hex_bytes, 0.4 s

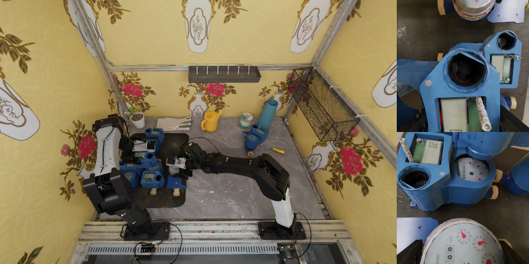R -125 766 404, -78 62 13, 1 -19 98, 74. L -283 667 418, 25 96 11, 3 11 -99, 68. Camera 883, -1 76 65, 100 1 0

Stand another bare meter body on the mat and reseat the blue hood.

7897E18678018008015938008008008008008006F8
